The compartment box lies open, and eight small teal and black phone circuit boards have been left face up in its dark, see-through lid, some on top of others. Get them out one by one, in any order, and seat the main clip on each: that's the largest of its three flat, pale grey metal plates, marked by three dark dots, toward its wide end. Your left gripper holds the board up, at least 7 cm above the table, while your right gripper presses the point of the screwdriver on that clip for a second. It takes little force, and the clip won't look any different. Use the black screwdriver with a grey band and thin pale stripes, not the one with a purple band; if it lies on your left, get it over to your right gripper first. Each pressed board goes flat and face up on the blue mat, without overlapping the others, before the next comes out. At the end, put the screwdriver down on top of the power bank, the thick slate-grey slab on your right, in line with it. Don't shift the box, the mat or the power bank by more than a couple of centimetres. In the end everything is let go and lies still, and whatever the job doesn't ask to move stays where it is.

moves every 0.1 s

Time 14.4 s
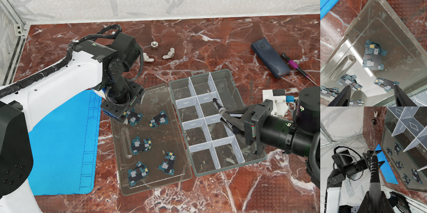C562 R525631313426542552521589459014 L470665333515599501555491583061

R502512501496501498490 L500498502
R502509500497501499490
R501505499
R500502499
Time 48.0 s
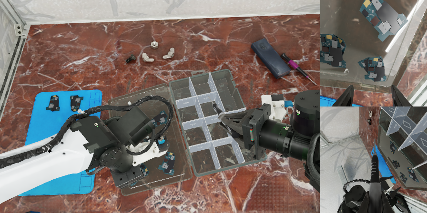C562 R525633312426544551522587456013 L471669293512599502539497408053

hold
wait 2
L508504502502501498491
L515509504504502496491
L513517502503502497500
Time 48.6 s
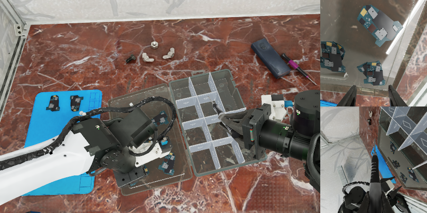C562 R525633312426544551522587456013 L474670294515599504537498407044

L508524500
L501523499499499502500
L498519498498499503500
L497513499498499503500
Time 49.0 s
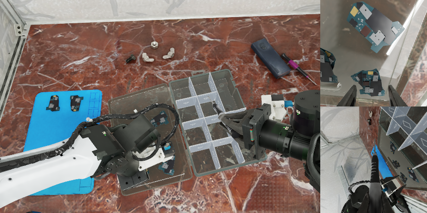C562 R525633312426544551522587456013 L475675293515599504535498406044

L496511499498498503500
L496510498498498503500
L496509498498498503500
L496508499498498503500
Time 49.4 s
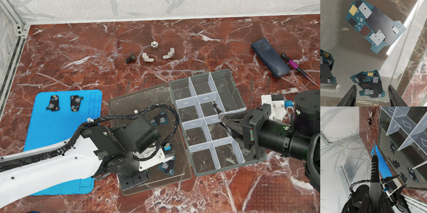C562 R525633312426544551522587456013 L475675293515599503535498406044

L496508499498498503500
L496508499498498503500
L497506499
L498503500
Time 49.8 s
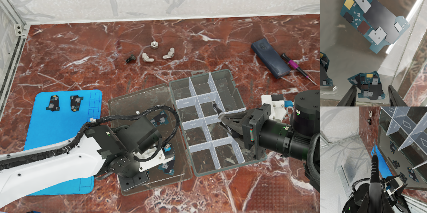C562 R525633312426544551522587456013 L474677292513599502536497407044

L498501500
hold
hold
L499501501500500500460
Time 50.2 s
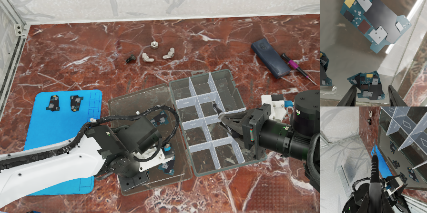C562 R525633312426544551522587456013 L474677292513599502536497407039

L499500501500500500460
L499500501500500500468
L499500500500500500468
L500500500500501500468
L499492500503500497490
L498484500505500494490
L493469502508492491490
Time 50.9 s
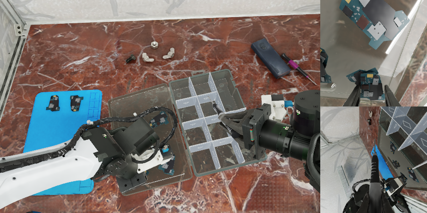C562 R525633312426544551522587456013 L473676291515599503537498407033

L491455505510483488490
L483458513504461494490
L474469517495441502490
L473482522486429508490
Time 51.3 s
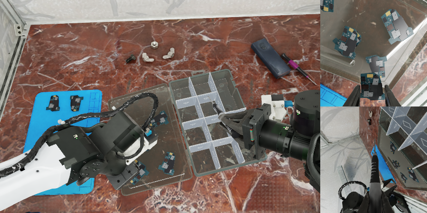C562 R525633312426544551522587456013 L469665295517598512567497426033

L478484526484425509490
R494500498500497500490 L482486529486426507490
R487500495499494500490 L483487530487427506490
R470500489497487499490 L483488530490428504490
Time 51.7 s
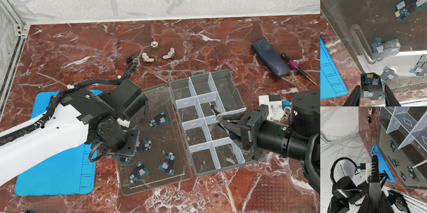C562 R523633311425544549523587457013 L466662307504600505599497490033

R455499484496482498490 L484489531491428503490
R443500480495478497490 L485491530492431502490
R439503478494478497490 L486491530493434501490
R437504479495479496490 L488492526495446500490
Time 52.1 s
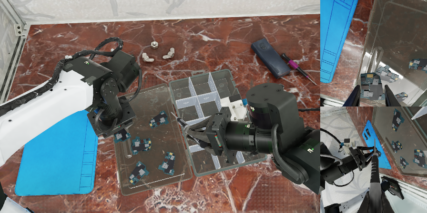C562 R503634304417550525538583458013 L462660319500600501584499554033

R435501480496480497490 L490493522496456500490
R436502494496484497490 L494494514497473500490
R438504507497488497490 L496494510498485500490
R449509518497494497490 L498495503498493499490
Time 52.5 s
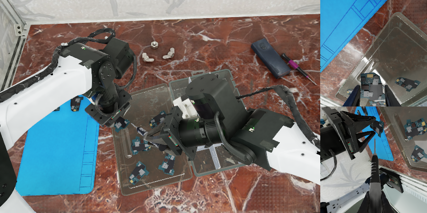C562 R482635303416555507548579462013 L460660326500600500566500575033

R459513520497496497490 L498495500498496499490
R476515514497498497490 L499495498498498500490
R486514508498499498490 L499495498
R495511501 L499495498
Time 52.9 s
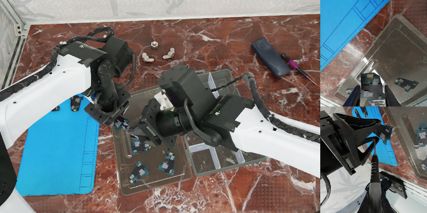C562 R474639308418557504551577461013 L460659326500600500565500576033

R497506499 L499496498
R498504500 L499498498
R498504501
R498504501
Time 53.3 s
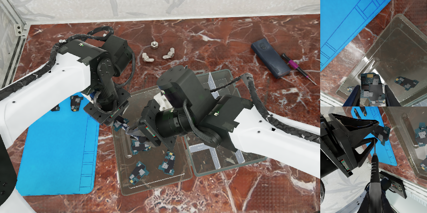C562 R473639307418557504551576461013 L460659325500600499564501576033

R498504501
R498504501
R499502500
hold
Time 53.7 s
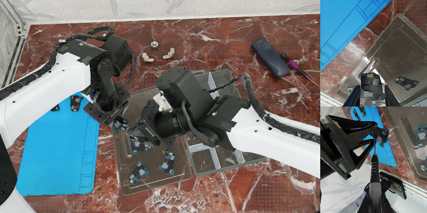C562 R473641308418557504552576461013 L460659325500600498564501577033

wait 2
R501502498499499499490
R501504497
R501506496
R502507496498499498490
R502509496498499498490
R503510495498499498490
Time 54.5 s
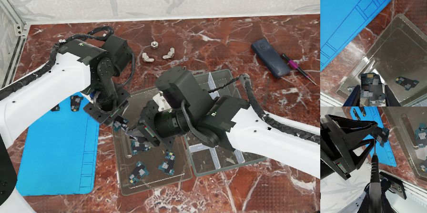C562 R473641308418557504552576461013 L460659325500600498564501577033

R504511495497499498490
R504511494497499498490
R504511494497499497490
R504511494497499497490
R504511494497499498490
R505510495498499498490
R505510495498499498490
R504508495
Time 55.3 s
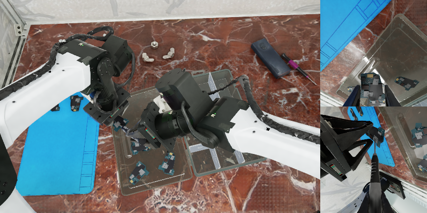C562 R473642307419558503553575460013 L460659325500600498564501577033

R503505497
R502505497
R502504497
R503504498
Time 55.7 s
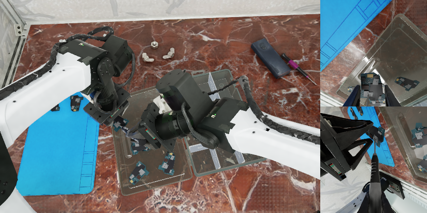C562 R473643307418558503553576461013 L460659325500600498564501577033

R503504498
R502503498
R502503498
R502503498
R502503498
R502503498
R502503498
R502503498
R502503498
R502503498
R501496499
R500489500
R513477490498501498490
R525465481498502498490
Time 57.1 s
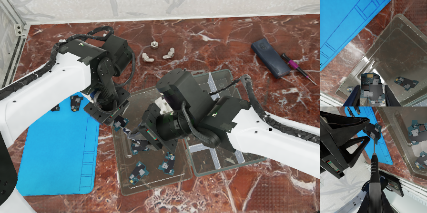C562 R476642305421561500555572458013 L460659326500600499564501577033

R544460490504509503490 L494502503501511499490
R555458505512516509490 L488504506502521499490
R564469521516521512490 L468509509503534500490
R566477534518524513490 L452515508502543501490
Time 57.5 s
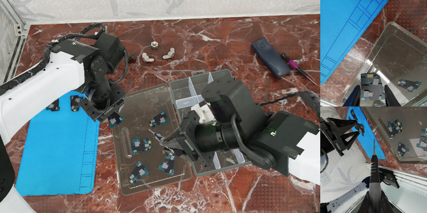C562 R496636300421560512548574452013 L455661329501600501576498564033

R562481537519524512490 L435518506501548502490
R559480536520523512490 L429519507502551502490
R549477534520520511490 L427520506502550501490
R542476532520517510490 L428520505501550501490
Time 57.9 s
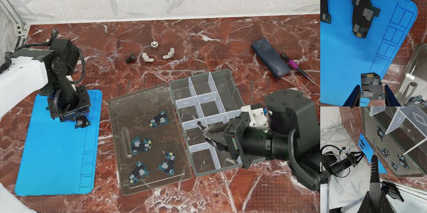C562 R519639306425554537531579446013 L430667332501600500595499531033

R527476527518511508490 L431519507502545501490
R518477523516507506490 L433521507501540501490
R507475519516503504490 L448528503499528501490
R500473516516501504490 L461533500498517500490
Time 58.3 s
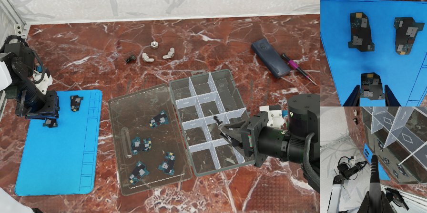C562 R526640308427552545524580445013 L407672335500600502600500504033

R497473515515500504490 L482529498498508500490
R497473515515500504490 L496526495497502499490
R497474515515500504490 L502520492496501499490
R497474515515500504490 L504517490495501499490
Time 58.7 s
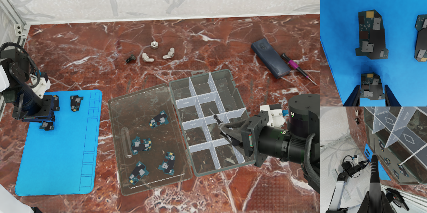C562 R526639309427551546524582447013 L404677335500600502600500502033

R497475514514500503490 L504513490496501499528
R497479511511500503490 L503511491496501499528
R498483509509500502490 L503510492496501499524
R499486507507500502490 L503510492497501499500
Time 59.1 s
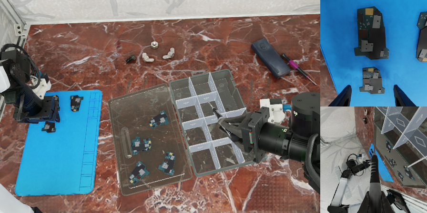C562 R525636311426546549523586454013 L404677335500600501600500502059

R499489505505500501490 L503510492497501499500
R500493504 L503510492497501499500
R499495502 L503500494499501499500
R500497501 L502490497503501500500
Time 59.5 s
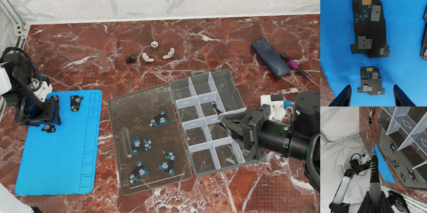C562 R525634312426544551522588457013 L404679333500600499600500502059

R500498501 L502483499506501501500
L501477500507501501500
L500478503507501501500
R500502499 L500484504506501501500
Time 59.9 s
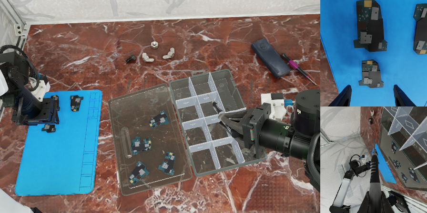C562 R525633312426543551522588458013 L404676332500600503600500502059

R500503499 L501490501503501501500
R500503499 L500492501
R500503499 L500492501
R500502499 L501492501
R500502499 L501492501
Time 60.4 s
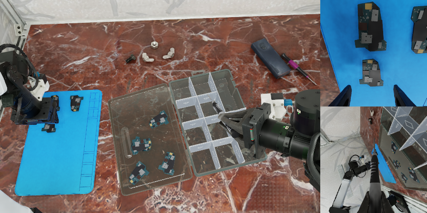C562 R525633312426543551522588458013 L404674333499600505600501501059

R500502499 L501494501
R500502499 L501498500
R501502500
R501502500
R501502500
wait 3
L508497493498502499500
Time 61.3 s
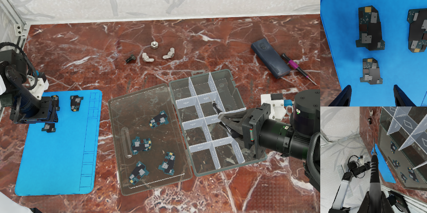C562 R525633312426544551522588457013 L405673333499600505600501501059

L516494486497504498500
L534483475497508497500
L547474468497512496500
L561470467499515496500
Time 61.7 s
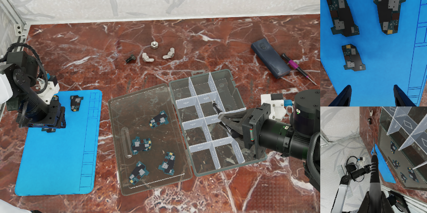C562 R525633312426544551522588457013 L416668326501600504599500488059

L567472467500516496500
L570481467500516495500
L571487468501515495500
L573496470502515494500
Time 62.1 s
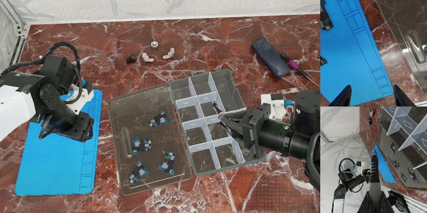C562 R525633312426544551522588457013 L440660315506600506593497463059

L575501473503515494500
L575509474502516494500
L575514477503516493500
L564519479501514494500
